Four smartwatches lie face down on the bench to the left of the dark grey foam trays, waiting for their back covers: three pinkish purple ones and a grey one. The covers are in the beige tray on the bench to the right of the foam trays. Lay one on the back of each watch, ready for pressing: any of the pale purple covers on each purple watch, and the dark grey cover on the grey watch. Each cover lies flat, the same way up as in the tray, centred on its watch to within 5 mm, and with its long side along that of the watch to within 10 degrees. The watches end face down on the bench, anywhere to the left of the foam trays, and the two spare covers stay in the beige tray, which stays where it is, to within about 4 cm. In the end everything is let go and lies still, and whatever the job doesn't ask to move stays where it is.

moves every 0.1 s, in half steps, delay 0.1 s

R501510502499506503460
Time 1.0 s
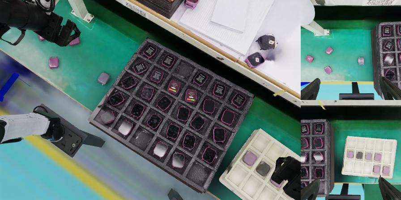C574 R586629246527588539584499445092 L443633343527589537582499443092

R502518503500512504460
R506540506499530510479
R507552510501544513500
R506574513500564519500
R509590513501578523500
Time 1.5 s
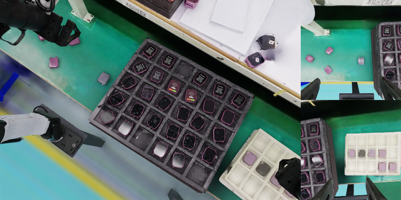C574 R586638247525591534575504434050 L443633343527589537582499443092

R510604515500590526500
R513614516501596528500
R514620517500598529500
R514620517500598529500
R512618518498598527500
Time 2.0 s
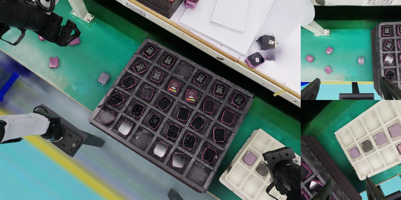C574 R588662250522596519529513405050 L443633343527589537582499443092

R509618518498598527500
R507606515500598526500
R505596511500596526500
R500578507501586523500
R497566502502578522500
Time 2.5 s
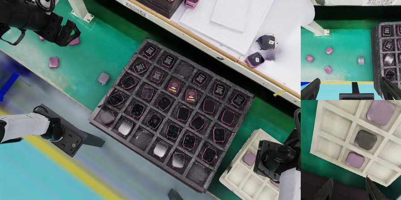C574 R589686251510599506469509405050 L443633343527589537582499443092

R494548499504560517500
R496534498503544512500
R499524498501528509500
R499520498499516506500
R499516498498508504500
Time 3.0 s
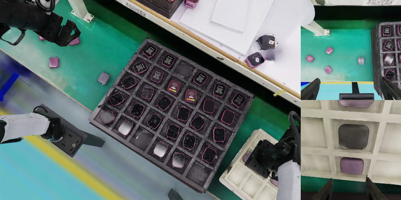C574 R587694251503600503441504420050 L443633343527589537582499443092

R501514497498504504500
R502512499
R502510499
R502508499
R503506501
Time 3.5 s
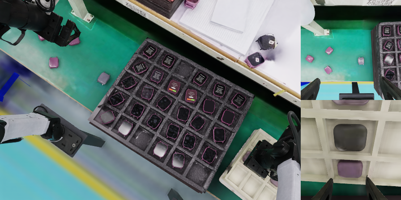C574 R587696250501600502439502421050 L443633343527589537582499443092

R503506501
R503506501
R503506501
R502504499
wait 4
R503506501
R504510502498498501500
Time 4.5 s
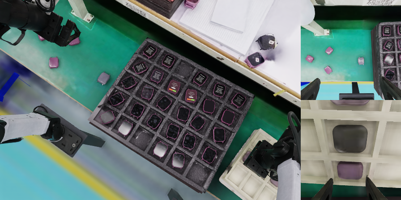C574 R587697250501600502439502421050 L443633343527589537582499443092

R502516499497498502500
R500516500495498503500
R500512500
R499512498497498502500
R500506500
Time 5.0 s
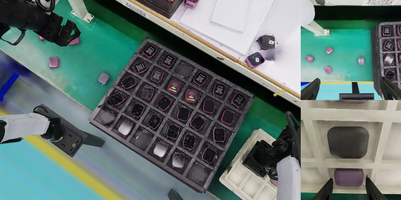C574 R587700250498600500439499421050 L443633343527589537582499443092

R500506500497498502500
hold
hold
hold
R501496502
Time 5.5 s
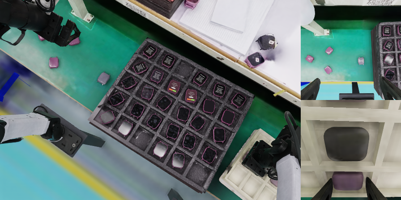C574 R587702250497600498439497421050 L443633343527589537582499443092

R504496502
R505496504
R505498504
R505498504
R504498502
R504498502
R501498502
hold
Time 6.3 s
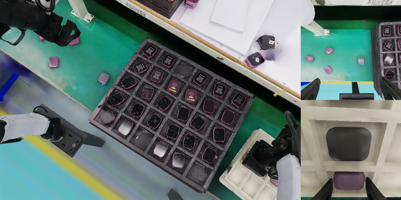C574 R587702250497600498439497421050 L443633343527589537582499443092

hold
R501498502502500499488
R500498500502500499488
R500498500500500500493
R499498498500500500493
R500498500502500499493
R502488503505500497490
R504478502506500494490
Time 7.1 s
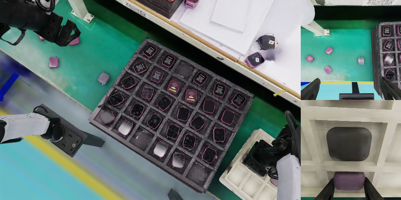C574 R587702250497600498439497421044 L443633343527589537582499443092

R508454509512500490504
R514432515518500484500
R498402518516498485500
R480384520511496491490
R444372531506488494490
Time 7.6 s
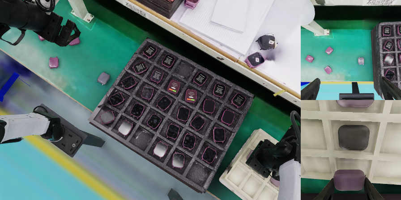C574 R587692251501600503440503420044 L443633343527589537582499443092

R415368545502482496504
R381392551501476497500
R366414551499474498500
R351442546498472501490
R347456544498474501490
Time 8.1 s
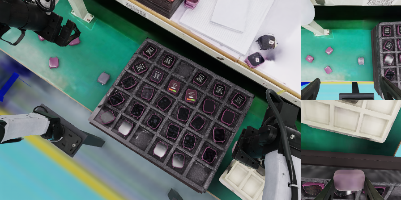C574 R565672259498600499457498410044 L443633343527589537582499443092

R346468545500474500504
R344474546503476501500
R349490550503476501500
R354500551500476500490
R383518552498478501490
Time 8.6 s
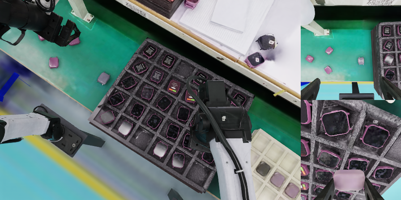C574 R533666270499600499482499402044 L443633343527589537582499443092

R410532553497480499504
R446534542497486499500
R465530534500490500500
R480516520503494501490
R486504511
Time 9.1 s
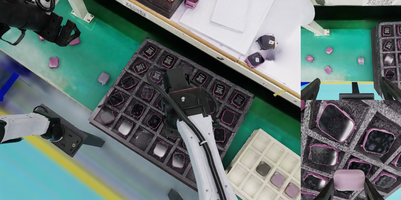C574 R520671278499600496493496400044 L443633343527589537582499443092

R487500506503496501504
R487500506
R486500504
R486500504503496501490
R491500504
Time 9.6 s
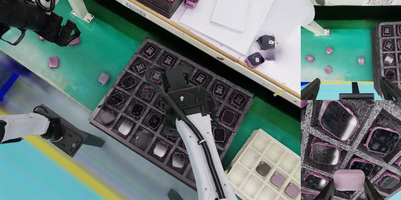C574 R519672279499600497494497400044 L443633343527589537582499443092

R497500502500498500504
hold
hold
R499502498497500499490
hold
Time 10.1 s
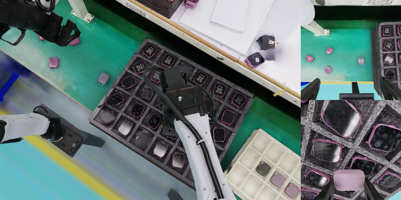C574 R518672279499600498495498400044 L443633343527589537582499443092

R499502498500500500504
hold
R502500496
R497506502500500500490
R494510509
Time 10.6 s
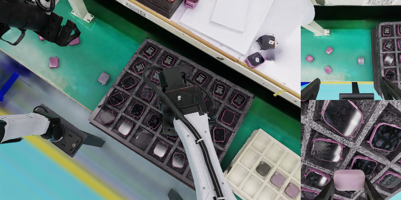C574 R518672280499600498496498400044 L443633343527589537582499443092

R489518519500500500504
R485524529
R483522530
R486516526
R488510522
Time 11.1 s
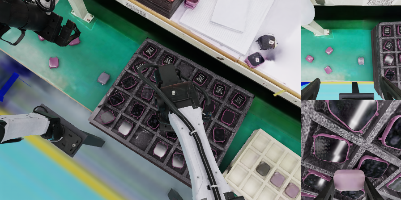C574 R516676283500600497497497400044 L443633343527589537582499443092

R491510520
R494508516
R496506512
R497506509500504500523
R498504508500504500523
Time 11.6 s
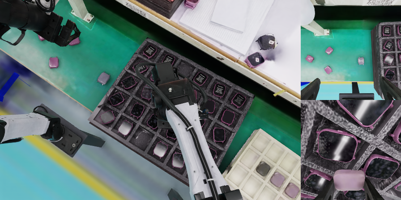C574 R514677285499600497497497400049 L443633343527589537582499443092

R498504508500504500513
R499504506
R500504504
R501504502
R500494500503502501500 L508504495500502500500
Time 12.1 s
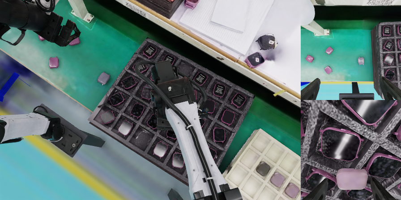C574 R514677286499600498496498400066 L443633343527589537582499443092

R500484500506502501500 L514506489500504500500
R500460500511500502500 L530514476500510500500
R501436502518500505500 L542516466502514499500
R535420484518502505500 L558522450503520498500
R568408468518504505500 L568526439503524498500
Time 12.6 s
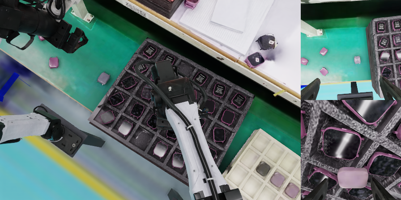C574 R514675286499600500496499400066 L449636339529590533577499436092

R613428443511510502483 L577532431503528498475
R646464424503514501483 L580536429503528498475
R655494412494518499492 L582538428502528499489
R653504408492520498500 L582538428502528499500
R648504409493522497500 L583540430502528499500
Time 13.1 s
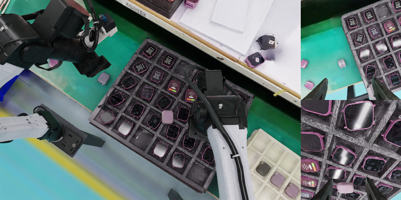C574 R539667275499600502481502402050 L468645323538589525558499418068

R649502411496522498500 L583542430502530499500
R649512411500522496500 L584546431500530500500
R648524412504520495500 L584548431499530503500
R641542416504520495500 L584548431499532503500
R637554417502520496500 L586548430501532502500
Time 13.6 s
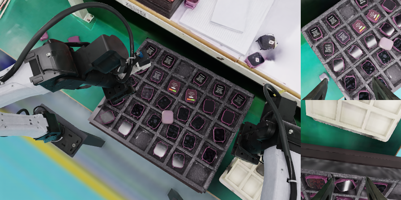C574 R571672260499600501458500409050 L488653306544588515535498406068

R624570422502520496500 L584550431501534502500
R614584426499520498500 L583550430501536502500
R583592432495516503500 L573552436501534502500
R561588439495514503500 L565552442501536502500
R527568454497510502500 L547548455500532500500
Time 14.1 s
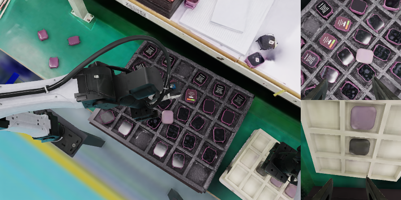C574 R596687248503600505442506419050 L506664293547588506513499401068

R505552463497506502500 L535550463498530501500
R493536471496502505500 L520540473498524501500
R493528474494502506500 L514534477498518501500
R495522477494502506500 L507520481498514501500
R494518480496500505500 L505510485498510501500
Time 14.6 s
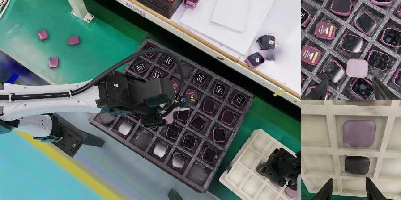C574 R599695244502600503439504421050 L512671289547588500500500400068

R494516480 L501506487497508499500
R494514480 L502504489497506499500
R494512480 L502504489497506499500
R495510482 L502504489497506499500
R495510482 L503504491
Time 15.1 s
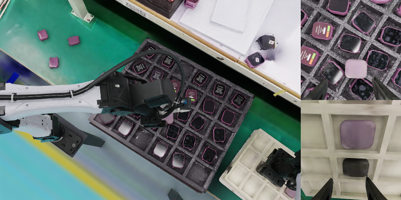C574 R598697244501600503439503421050 L512672288546589499498500400068

R495510482 L502504492
R496506486 L500504496
R498500494
hold
R502496499
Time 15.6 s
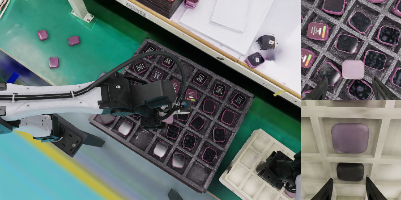C574 R598698242500600501439501421050 L512673287546589497496499400068

R502496499
R501496502
R501496502
R501496502
R501496502
R501496502
R501496502
R503500501498500501500 L502508499500502500500
R503502501 L505516497
R503508498 L505526492500506500500
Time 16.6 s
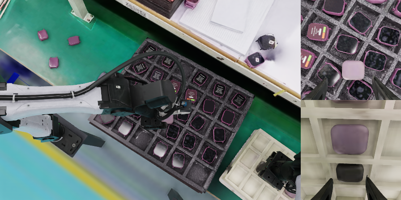C574 R598698241500600501439501421050 L513673287547588497496499400068

R503512498498502504500 L503532491499506503500
R501516497496500505500 L501530490499506503500
R498518497494500506500 L503526491
R498520497494500506500 L503518493
R498520497494500506500 L501514494
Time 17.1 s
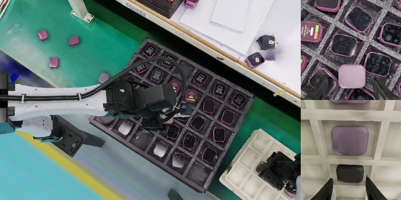C574 R598699241500600501438501421050 L513678286547588496494499400068

R498518497494500506500 L500508496
R499516498496500505500 L500504496
R499516498496500505500 L500504496
R499516498496500505500 L501504497
R499516498496500505500
R499512498
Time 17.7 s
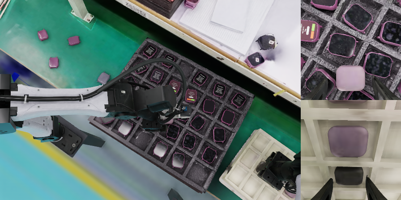C574 R598700241498600500438499421050 L513680285547588496493499400068

R503504501
hold
R504498502
R504496502
R505496504
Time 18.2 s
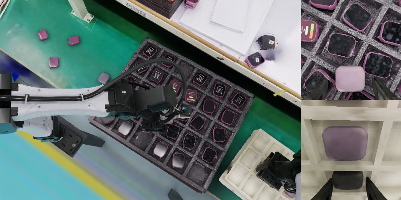C574 R597701241497600499438497421050 L513680285546588496493499400068

R504496502
R502498503
hold
hold
R500500500500500500488 L500498500500500500470
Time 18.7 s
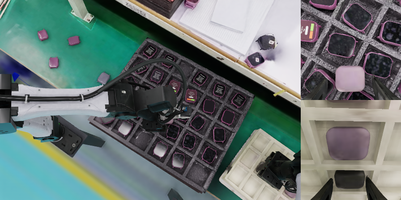C574 R598701241497600499438498421050 L513680285546588496493499400068

R500500500500500500488 L500498500500500500470
R500500500500500500493 L500500500500500500487
R500500500500500500493 L500498500500500500494
R500500500500500500493 L500498500500500500494
R500500500500500500504 L500498500500500500494
R501492502501500497500 L500490500501500497504
R504486502502500496500 L500480500501500494500
R509468506506500491500 L500458500502500489500
R512452511510500486500 L500436500502500482500
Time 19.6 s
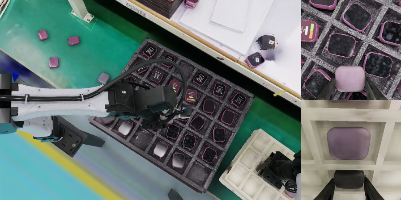C574 R598701241498600500438498421044 L514680285546588496493499400045

R507430515512500485490 L479418519502496482500
R501410516512500482490 L458410539502494484500
R470400524510496489504 L427436571500480493500
R438398533504494495500 L405462600499470498500
R409402547500488500500 L385488610498452504500
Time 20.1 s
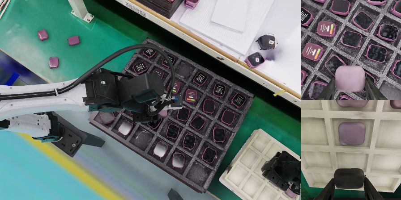C574 R596689242501600502440502420044 L506669292551586499499499400045

R398408552498486501500 L380500609497442507500
R389418553500484500500 L379502607499430506500
R385426550500482500500 L377504613500418504500
R381436551503482498500 L373508617502412503500
R379442552507482496500 L369510618502408503500
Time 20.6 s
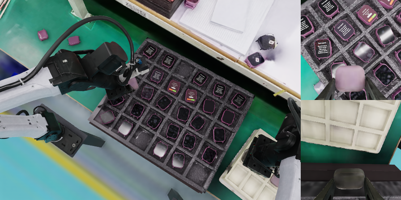C574 R573674253496600496454495411044 L483670314545588516538497408045

R374452548507482496500 L365516616502408503500
R373460546508482497500 L363518612504408502500
R371466543508482497500 L364524610504408502500
R370472541506482498500 L365526608506408501500
R371478543504482500500 L364530607504408502500
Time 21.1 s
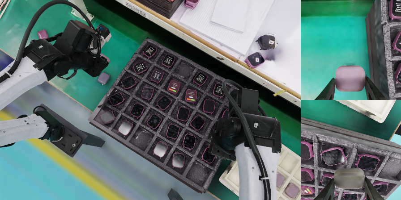C574 R547666264498600498473497404044 L457675338527589537584497445045

R372488545500484500500 L362540603502408503500
R383502544497484499500 L367544596500410504500
R396512546500484500500 L371546588500412504500
R425524542500486500500 L393546574500422504500
R445530540500486500500 L414542565505432504500
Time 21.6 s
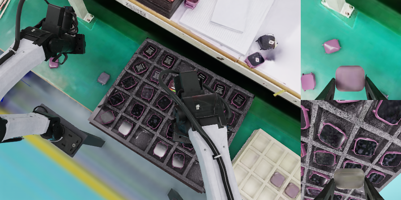C574 R523666275499600498489498401044 L433686359503590544600498498045

R464526533500490500500 L444528550507448503500
R473522525500492500500 L460518538508460505500
R482510512 L471500526508472505500
R487502506 L475488521509480503500
R488498503 L479480519509484503500
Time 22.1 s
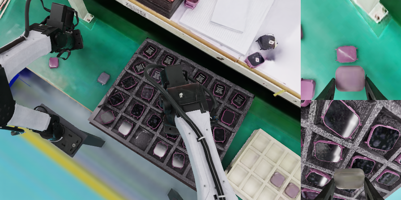C574 R519671280499600496493496400044 L426695365492590542598499521045

R488500503 L480480517509488503500
R488500503 L480480517509488503500
R489500502 L480480517508490505500
R491500501 L485482514507490503500
R494500502 L491484513506494501500
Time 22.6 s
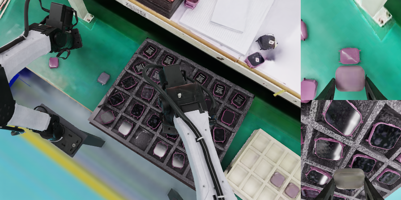C574 R518670280499600497495497400044 L424694366489590543597500525045

L495490508
L498494504
L501496502
hold
hold
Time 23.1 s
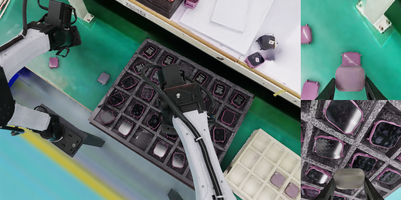C574 R517671280499600497495497400044 L423692368488588545596500527045

hold
R497506507 L500508504
R493512512 L499516510
R492518517 L496530517
R489522519 L496542519498504501500
R490520518 L496546517
R492518517 L498548508494506502500
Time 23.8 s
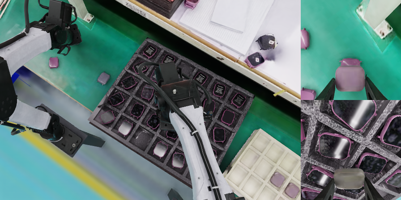C574 R516674284499600497496497400044 L422695372487587547596499528045

R494514513 L498544501494506502500
R495510510 L501540497493506500500
R496506505 L502536492493506500500
R498504504 L501534487493506500500
R499502503500504500490 L503530486493506500500
